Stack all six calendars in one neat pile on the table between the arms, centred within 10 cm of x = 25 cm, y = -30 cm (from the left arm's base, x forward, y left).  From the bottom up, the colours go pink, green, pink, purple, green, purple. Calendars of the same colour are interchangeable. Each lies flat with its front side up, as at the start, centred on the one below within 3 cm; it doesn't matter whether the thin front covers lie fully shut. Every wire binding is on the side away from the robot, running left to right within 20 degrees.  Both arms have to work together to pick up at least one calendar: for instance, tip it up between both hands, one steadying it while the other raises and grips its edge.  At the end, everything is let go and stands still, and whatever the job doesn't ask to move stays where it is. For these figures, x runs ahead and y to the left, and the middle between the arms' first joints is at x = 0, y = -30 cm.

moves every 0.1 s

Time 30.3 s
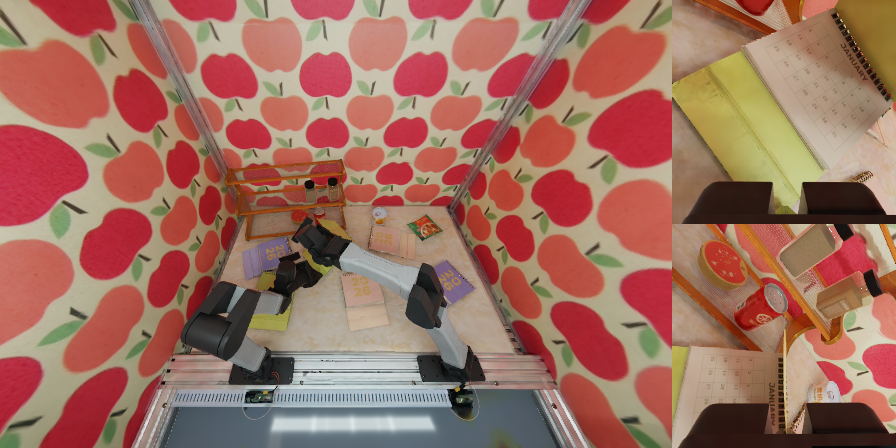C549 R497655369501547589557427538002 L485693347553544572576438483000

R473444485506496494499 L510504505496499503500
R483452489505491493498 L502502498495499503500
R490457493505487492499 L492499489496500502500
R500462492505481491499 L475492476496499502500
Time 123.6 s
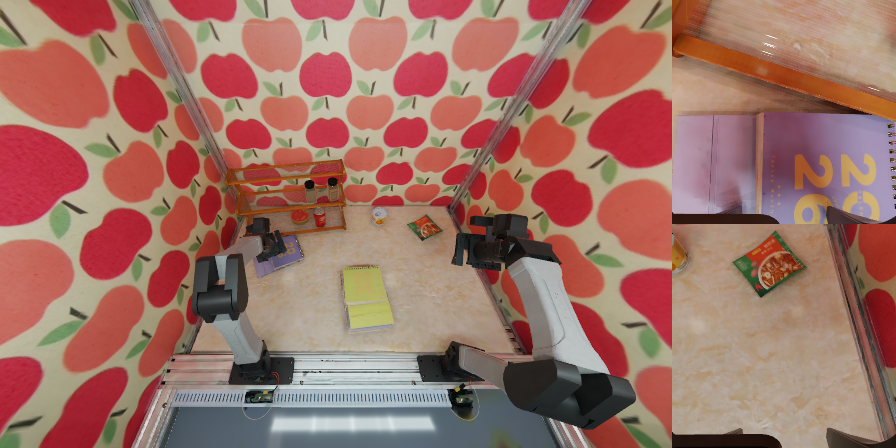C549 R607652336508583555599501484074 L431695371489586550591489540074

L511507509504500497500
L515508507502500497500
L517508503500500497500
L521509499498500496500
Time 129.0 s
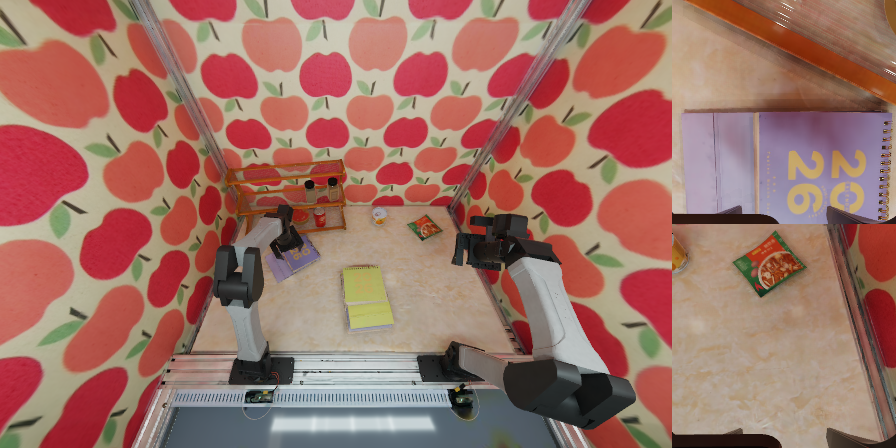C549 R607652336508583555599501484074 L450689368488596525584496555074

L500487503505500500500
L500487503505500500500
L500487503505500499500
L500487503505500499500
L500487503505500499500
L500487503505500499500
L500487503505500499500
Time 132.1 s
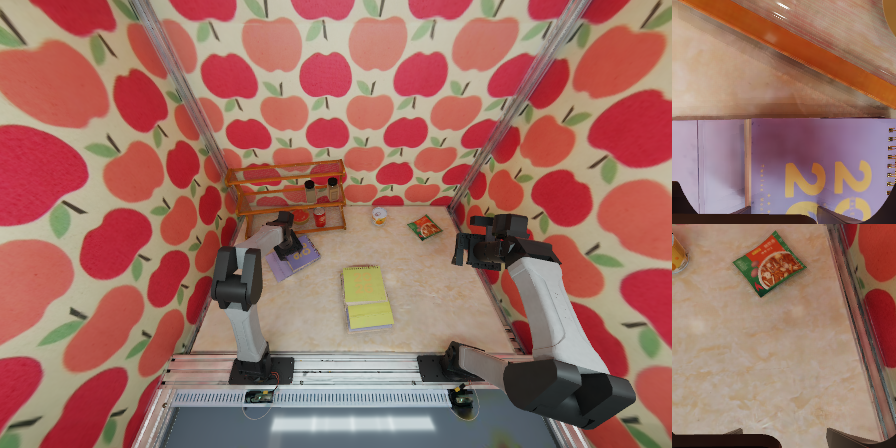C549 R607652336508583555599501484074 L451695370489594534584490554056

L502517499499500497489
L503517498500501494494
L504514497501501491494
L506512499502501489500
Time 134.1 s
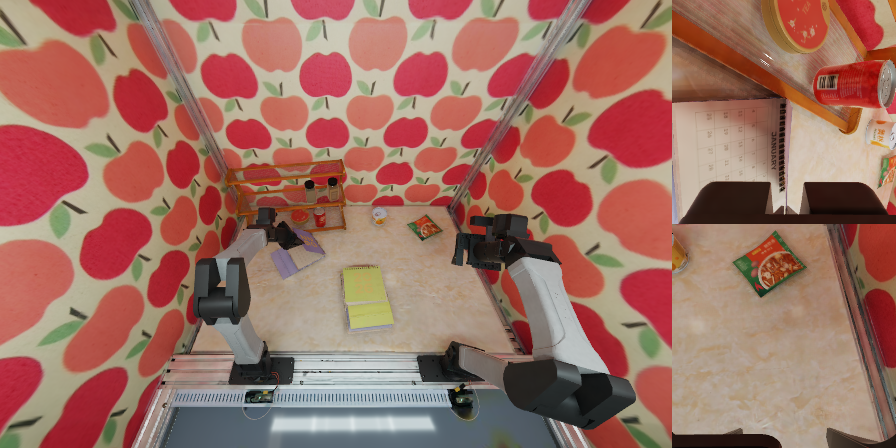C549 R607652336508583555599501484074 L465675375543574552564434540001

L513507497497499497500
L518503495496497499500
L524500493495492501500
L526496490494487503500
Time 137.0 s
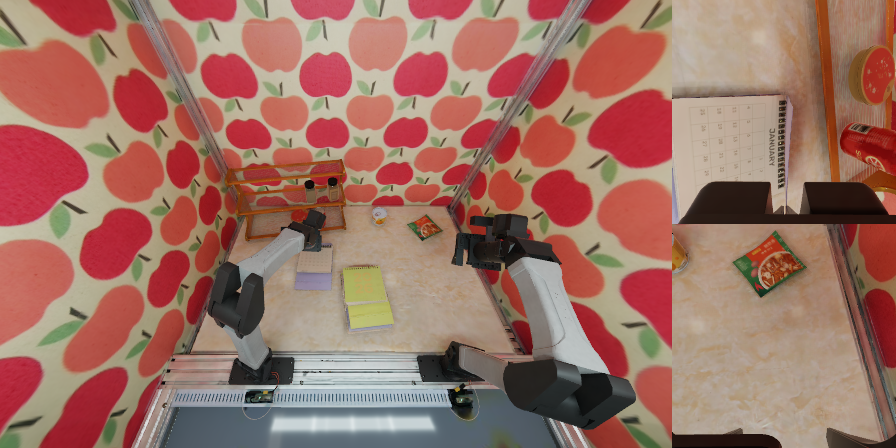C549 R607652336508583555599501484074 L481672372485586550504450587001

L499507499
L499507499
L499507499
L499507499498501500514
L499508499498501499513
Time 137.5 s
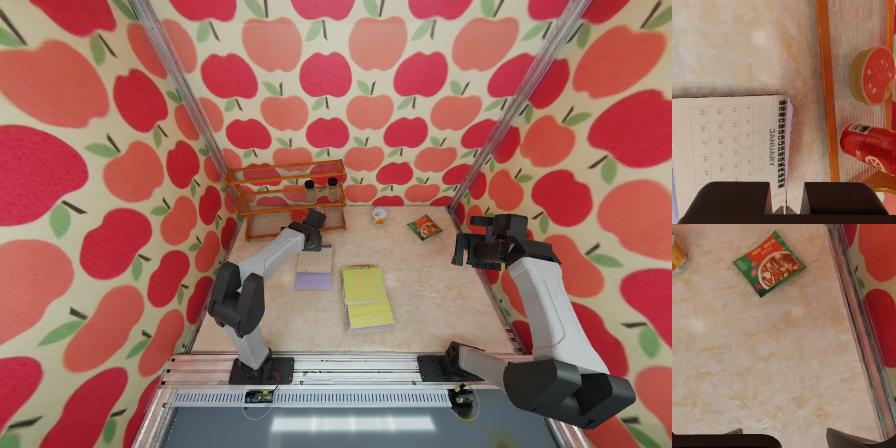C549 R607652336508583555599501484074 L481673372485586549504451587009

L500507499498506490513
L501505499498512482500
L500504499498521467500
L503495500501528454500
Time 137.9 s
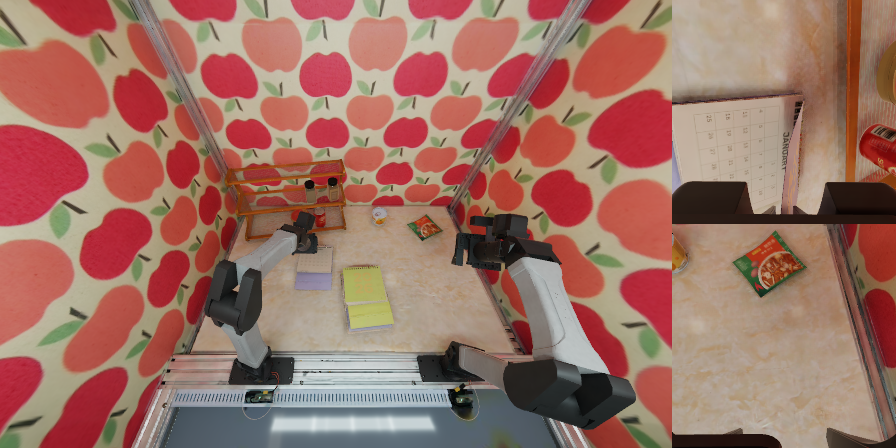C549 R607652336508583555599501484074 L479678372498590544501456590015

L510485501505533446500
L519478500508537442500
L525480498509534451492
L525488493507530460492
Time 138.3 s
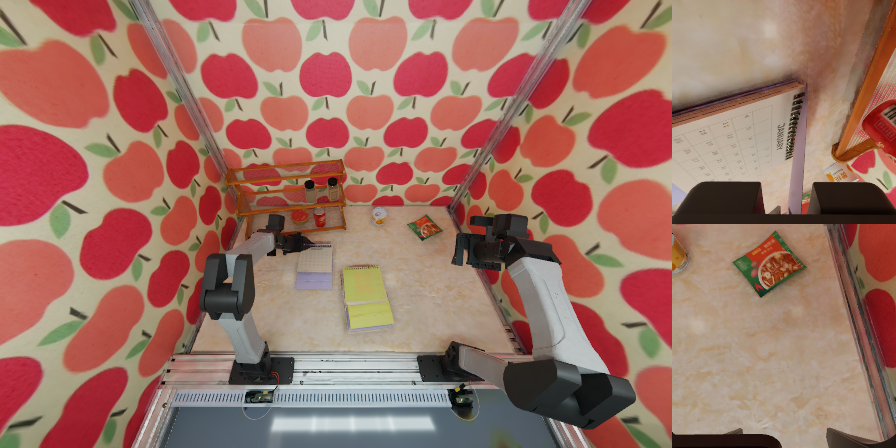C549 R607652336508583555599501484074 L476677374555574538499455589005

L520486492507521474494
L515490490504514483500
L510488489503509490500
L507486489503506493500
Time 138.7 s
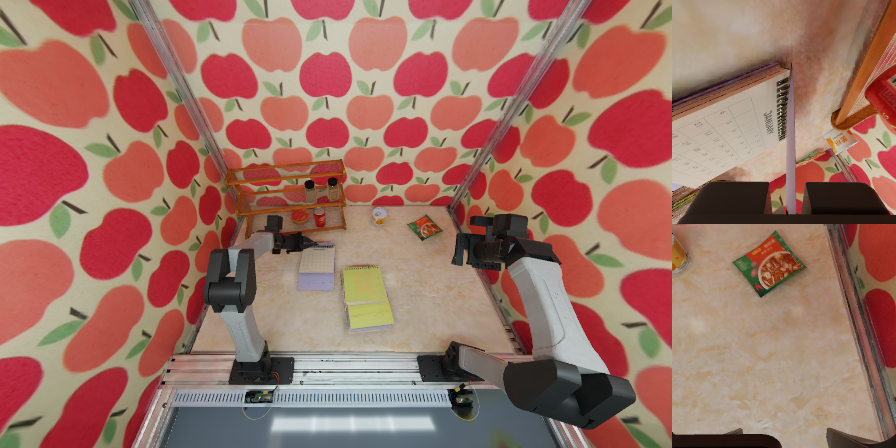C549 R607652336508583555599501484074 L480675374569563534502451587001

L505474488507504495500
L504461486510504496499
L504442483515503496499
L505425482519503496499
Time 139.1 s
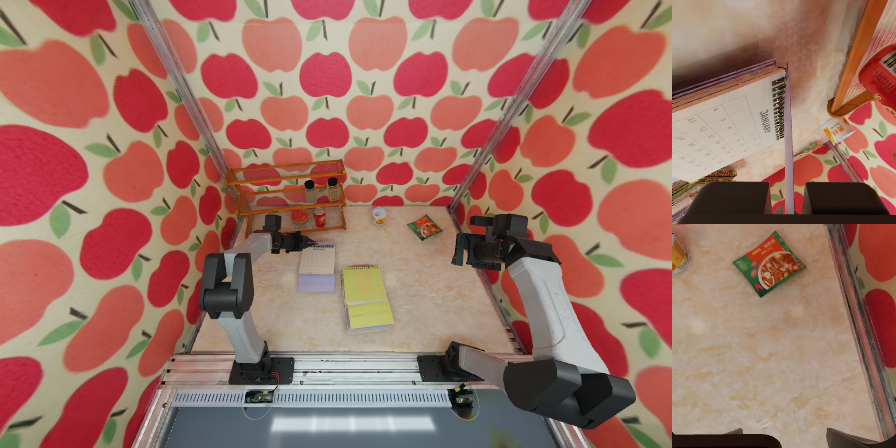C549 R607652336508583555599501484074 L480670372570562535502449586001

L506419477521503496499
L507421472521503496499
L508430464520503497499
L509439458518502497499
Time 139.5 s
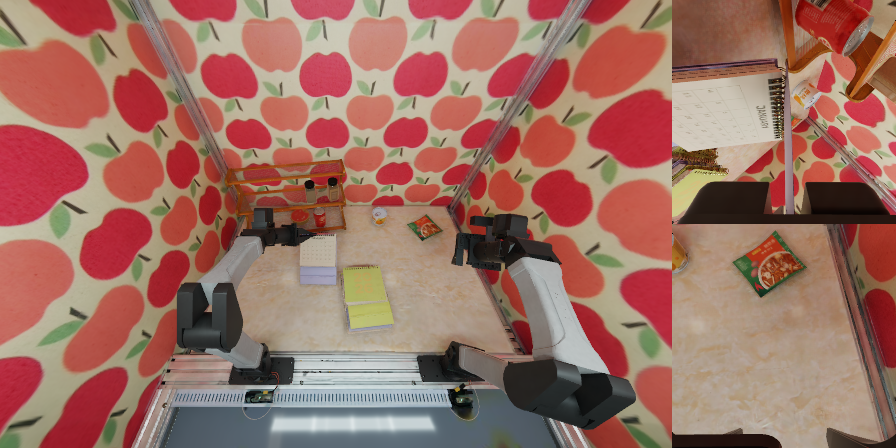C549 R607652336508583555599501484074 L481645364571552548501431572001

L509448454517502498499
L508453454517501498499
L508453457515500499499
L507452461514500499499
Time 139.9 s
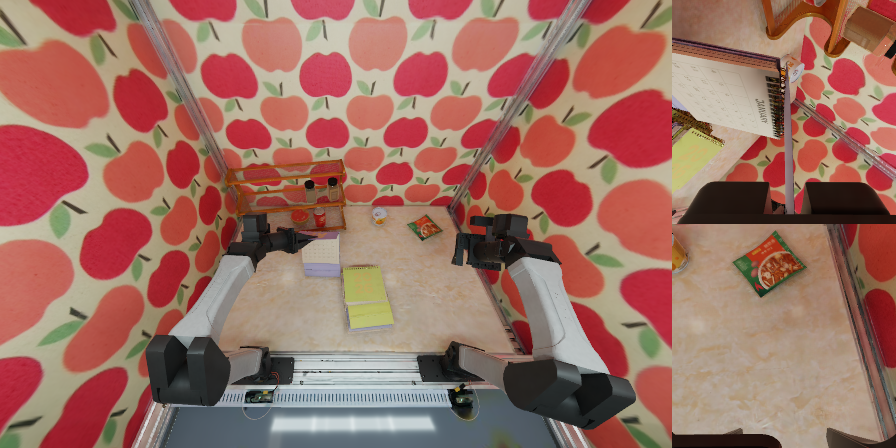C549 R607652336508583555599501484074 L484631350572544554501422562001

L507447469511499500499
L506444474508499500499
L513438482507499500499
L520434484508500500499
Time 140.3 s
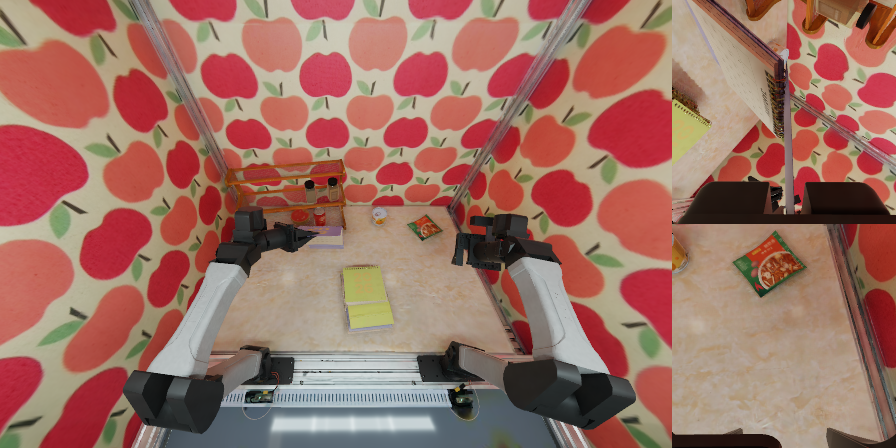C549 R607652336508583555599501484074 L488616344571541557501419558001

L541440476509500499499
L556448470510500499499
L572464456512498499499
L576471447515495499499
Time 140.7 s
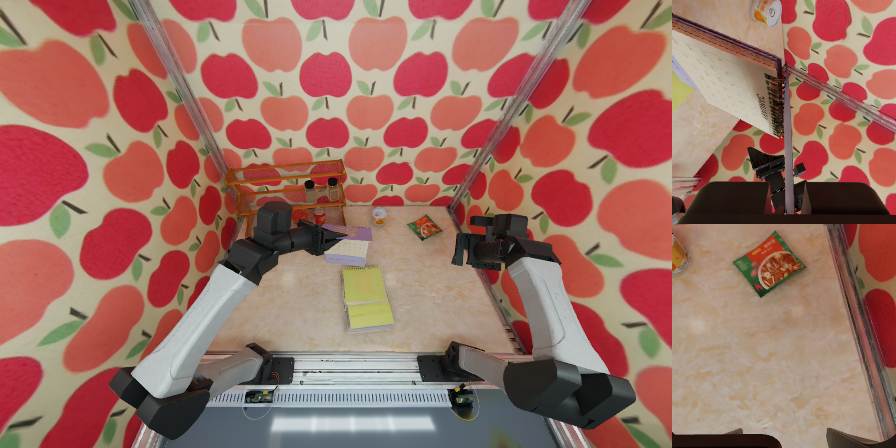C549 R607652336508583555599501484074 L511606329575541551509416554001

L568478434521491497499
L557482429524488494499
L535486431524486492499
L519483437522484490499
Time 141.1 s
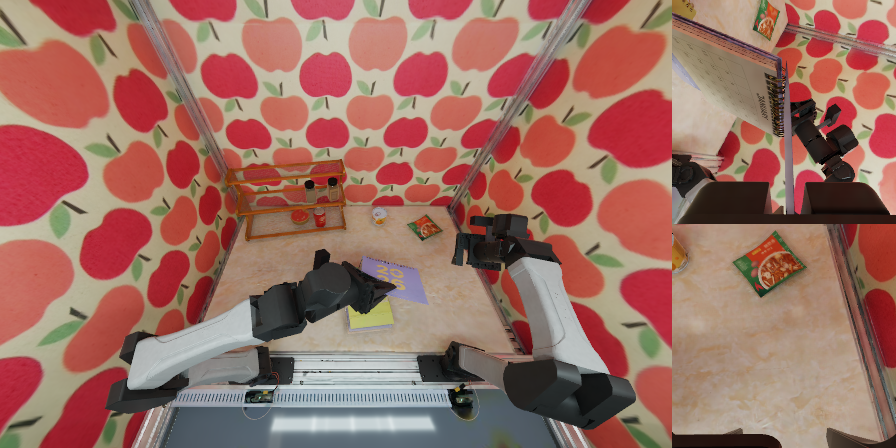C549 R607652336508583555599501484074 L535610295578537551518409538001

L503477457519483488499
L494471472516483486499
L488468495511484486499
L487471507507485487499
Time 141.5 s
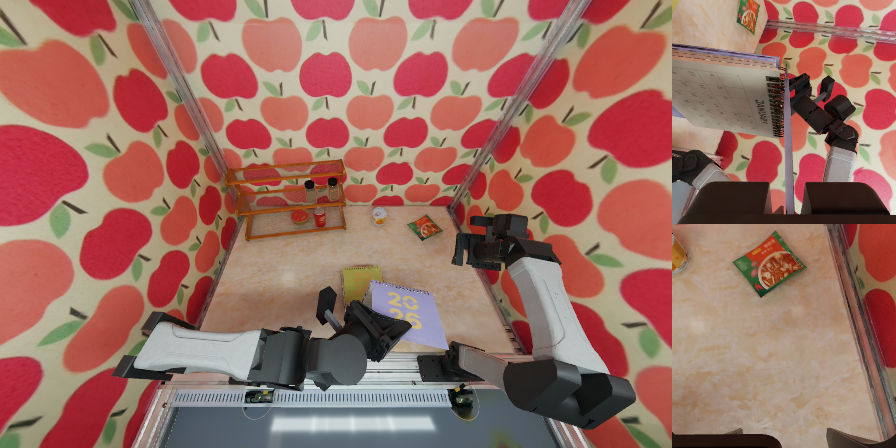C549 R607652336508583555599501484074 L538610279577527558515404525001

L488474513504488489499
L489477511503492490499
L492480506502496491499
L493482504501498491499
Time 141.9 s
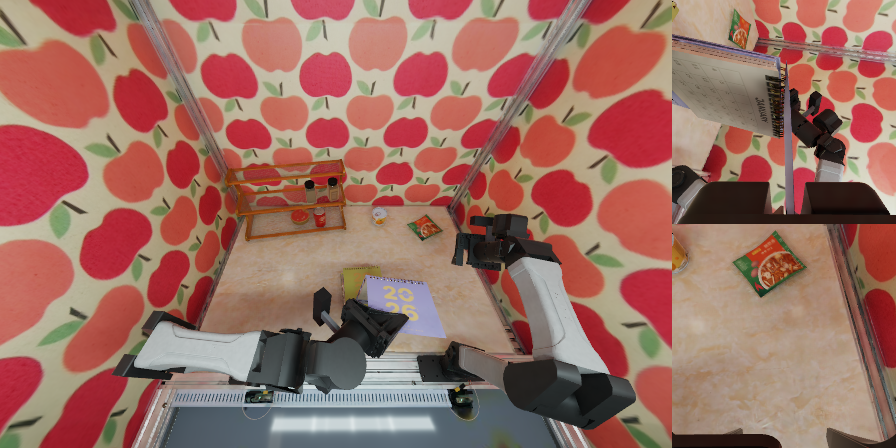C549 R607652336508583555599501484074 L537608282572523566510403523001

L493482503501498492499
L493482502501499492499
L493481503501499492499
L493481503501499492499
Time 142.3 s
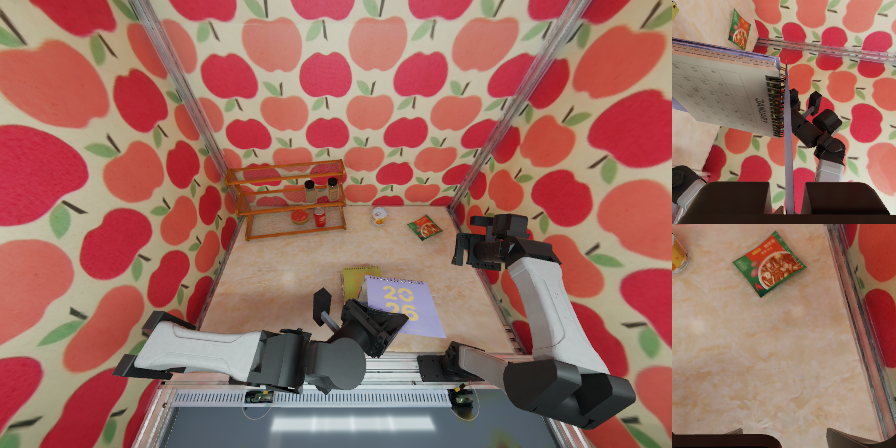C549 R607652336508583555599501484074 L537608282572523566510403523001

L493481503501499492499
L493482503501499492499
L494482503501499492499
L495483502501499493499
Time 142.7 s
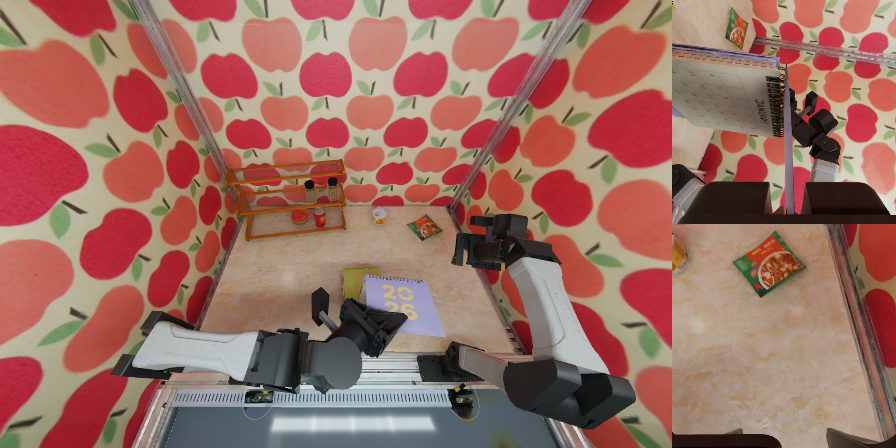C549 R607652336508583555599501484074 L536607282572521566507403523001

L496486502501499494499
L497489502501499495499
L497489502501498496499
L497489502501499496499
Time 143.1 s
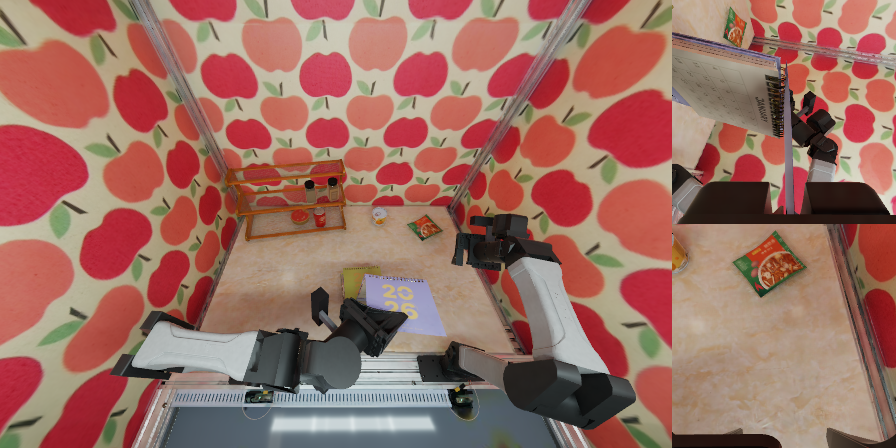C549 R607652336508583555599501484074 L536606282572521566506403523001

L497489502501499496499
L497489501501499496499
L497489501501499496499
L497489501501499496499
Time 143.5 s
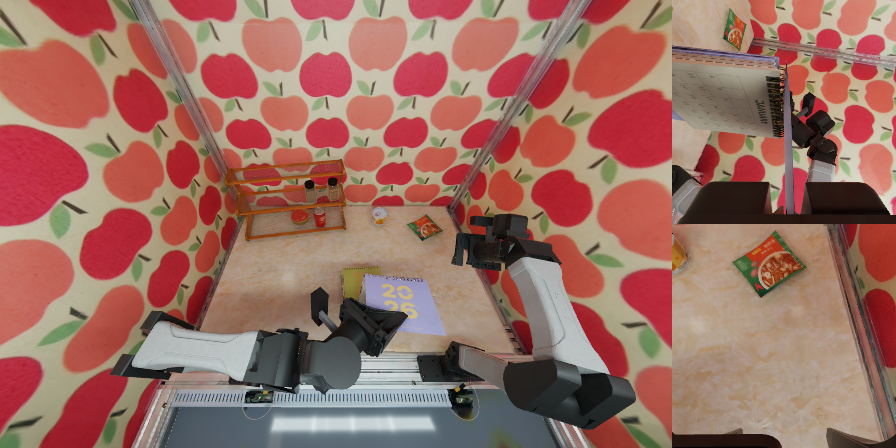C549 R607652336508583555599501484074 L536606282572520566506403523001

L497489501501499496499
L497490501501500496499
L498490501501500496499
L498490501501500496499
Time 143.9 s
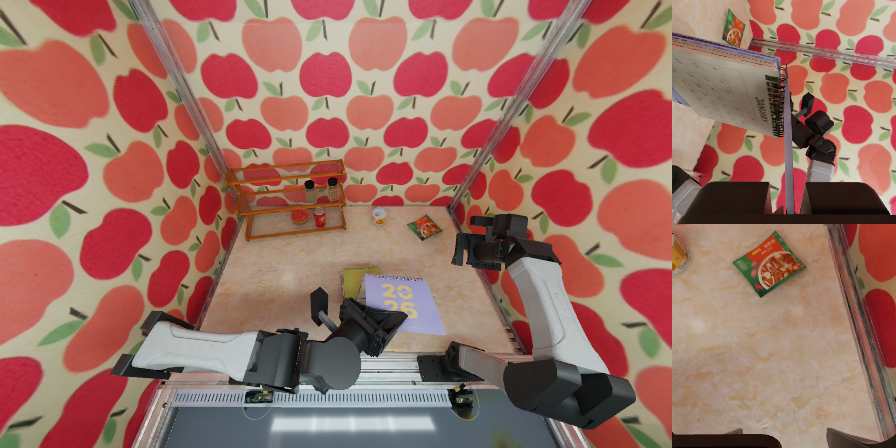C549 R607652336508583555599501484074 L536606282572520567506403523001

L498491501501500496499
L497492501501500497499
L497492501501500497499
L497493501
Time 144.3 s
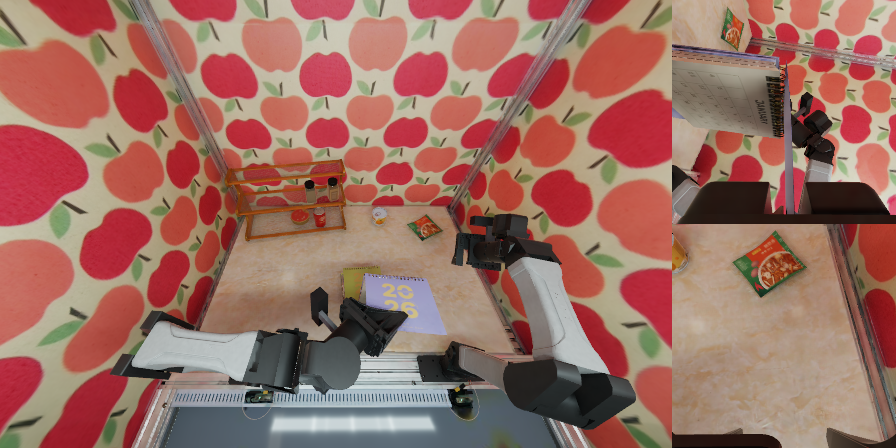C549 R607652336508583555599501484074 L536605282572519567505403523001

L497493501
L497493501
L498493501
L498493501
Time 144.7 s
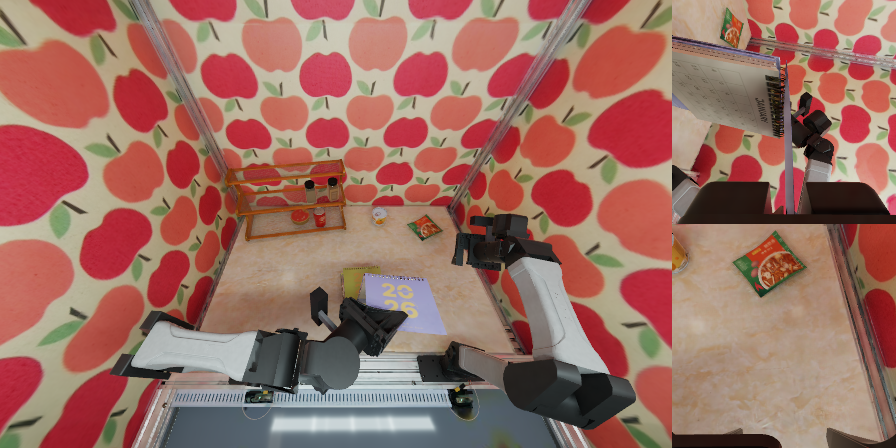C549 R607652336508583555599501484074 L536605282572519567505403523001

L498494501
L498495501
L498496501
L498496501
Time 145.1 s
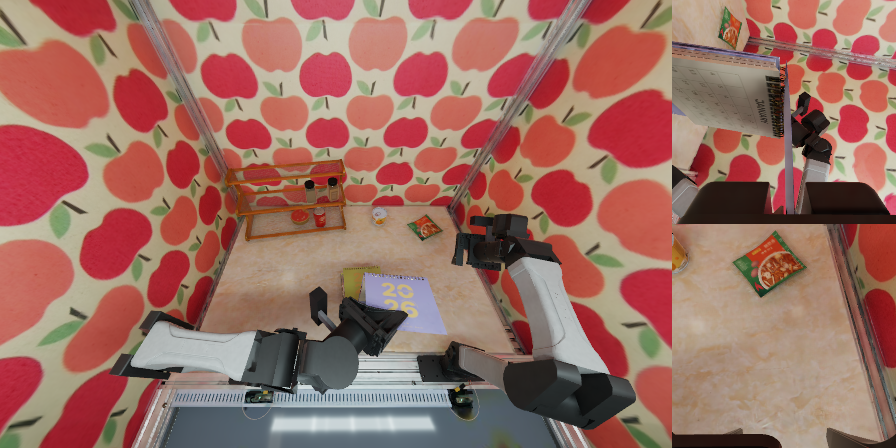C549 R607652336508583555599501484074 L535604282572519567504403522001

L499496501
L499496501
L499497501
L499497501
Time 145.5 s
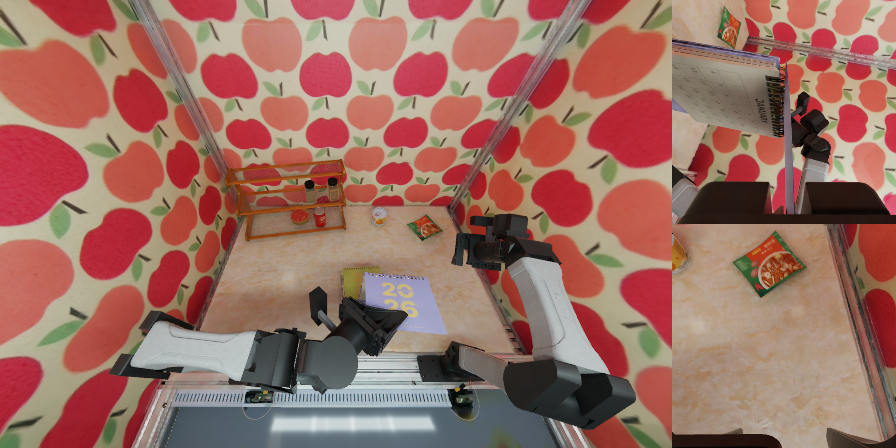C549 R607652336508583555599501484074 L535604282572518567504403522001

L499498501
L499498501
L499498501
L499497501
L485513503
L470529505
L473536509499499500499
L487530512497498499499
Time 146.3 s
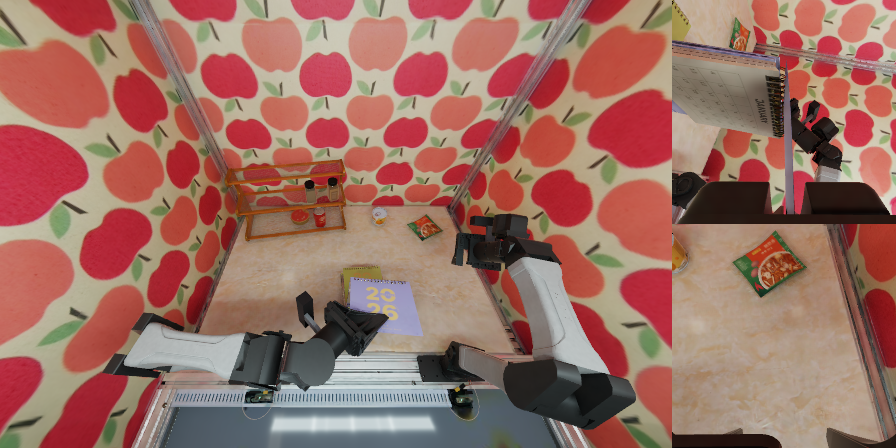C549 R607652336508583555599501484074 L527614284571519567505403522001

L501517524495497498499
L505513532493498497499
L505512544492498497499
L506513548491500497499
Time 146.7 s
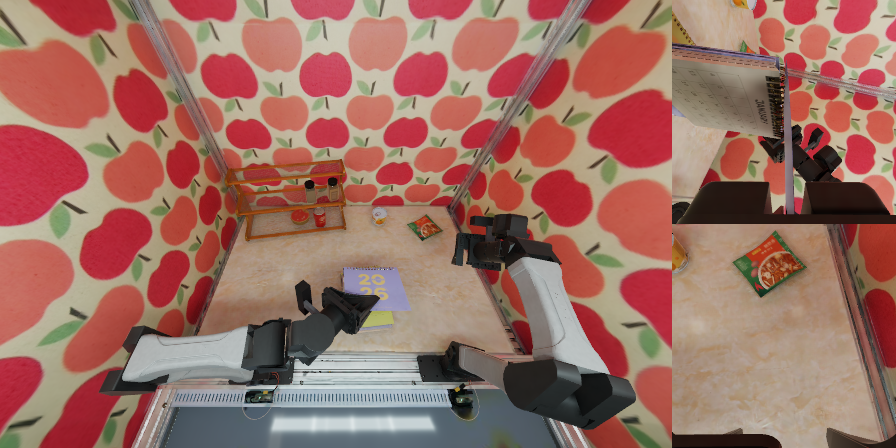C549 R607652336508583555599501484074 L525618298565521573501404527001

L507521550491502498499
L509529549491504498499
L510546543492506500499
L512559537492507501499
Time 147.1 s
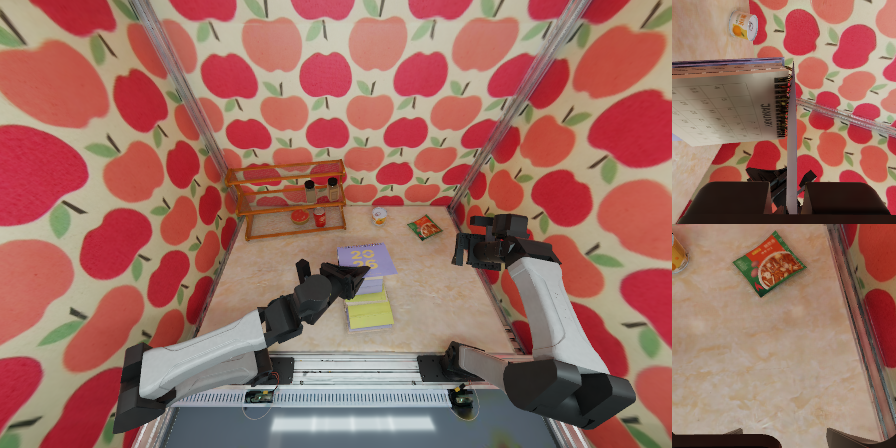C549 R607652336508583555599501484074 L522622318560521577495405531001

L513571524492509502499
L514578513492510502499
L511566503495509500499
L510548499499507497499
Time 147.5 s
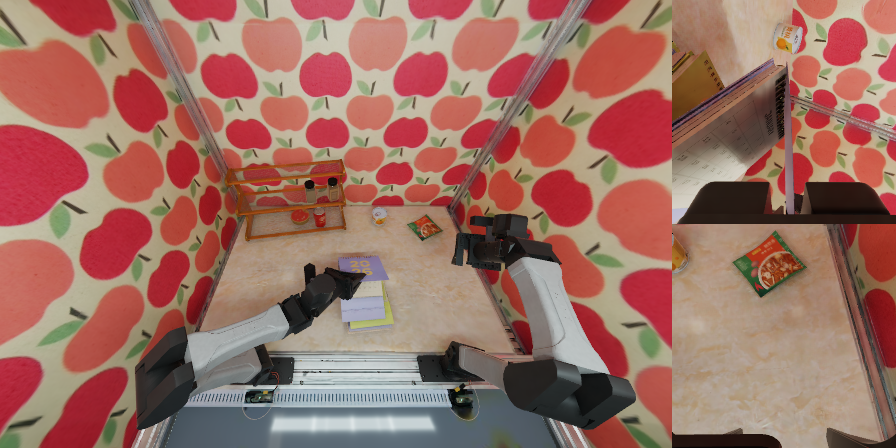C549 R607652336508583555599501484074 L523650325561532572501408540001

L509532498501506495499
L508525498502504494499
L506520499502503495499
L505517499502503496499
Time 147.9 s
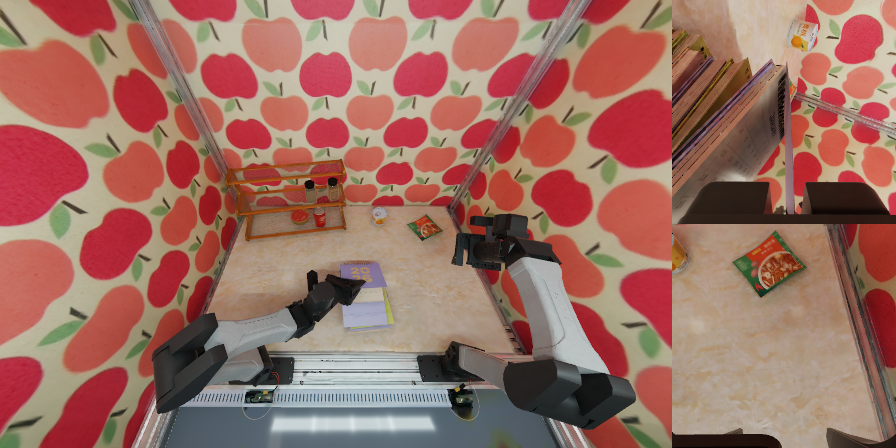C549 R607652336508583555599501484074 L524660325563530571500408539001

L505512499501503497499
L505509499501503497499
L504507500
L503507499
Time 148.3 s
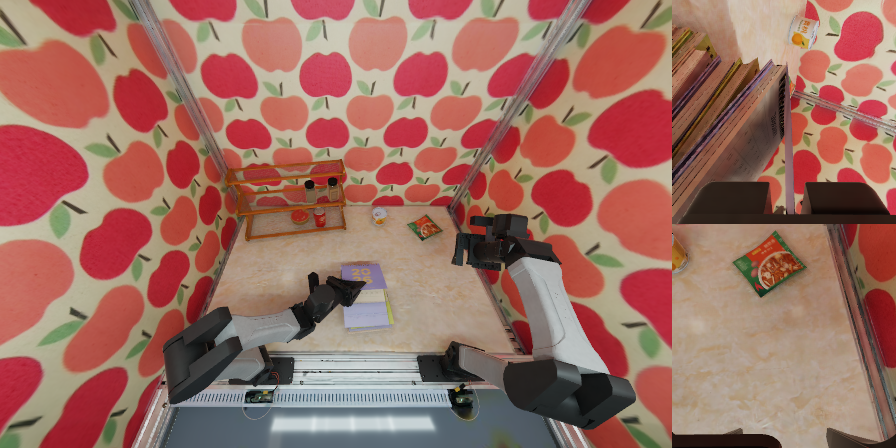C549 R607652336508583555599501484074 L525662325565527571498407537001

L502506499499502499514
L500506498498501500513
L493504491498501501526
L486506483497501502511
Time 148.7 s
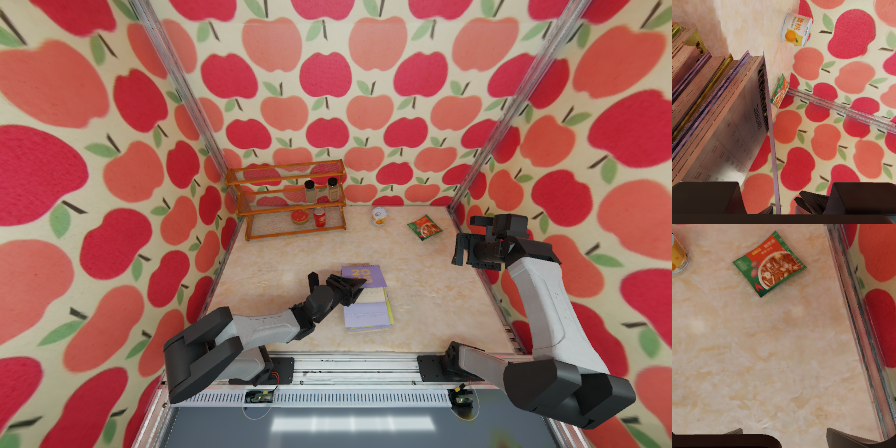C549 R607652336508583555599501484074 L524660324566523572495406535025

L472502469497501503522
L464501459495502504512
L463506458494501506522
L466514464492500508512
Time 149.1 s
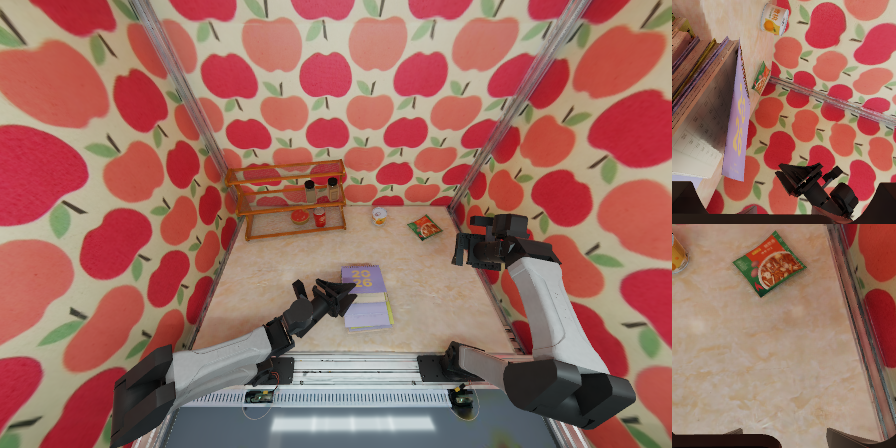C549 R607652336508583555599501484074 L514648312569513571488405529053

L468533499496496526517
L467547531500491543508
L459549553503490556511
L454541553503494560500
